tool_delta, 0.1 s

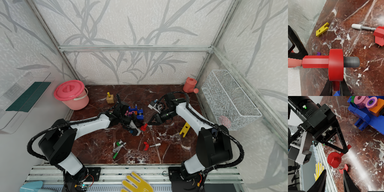R 41 635 306, -80 58 -16, 40 71 58, 29. L -15 688 314, 84 54 -4, -48 70 -52, 10. Camera 797, 0 77 64, 100 0 0

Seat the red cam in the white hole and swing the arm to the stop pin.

R499500509497502501501 L500500500500500500490
